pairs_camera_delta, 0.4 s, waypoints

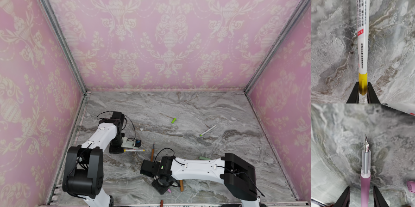R 35 391 814, -3 63 78, 69 -55 47, 33. L -186 241 885, -2 62 78, 2 78 -62, 11. Camera 891, 2 -63 -78

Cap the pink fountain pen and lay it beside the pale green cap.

R: position x=+4 y=+5 z=+7 rotation rx=-0.1 ry=+0.7 rz=+0.4 grip=-1 | L: position x=-1 y=+13 z=+14 rotation rx=-0.3 ry=+0.0 rz=+0.4 grip=-7
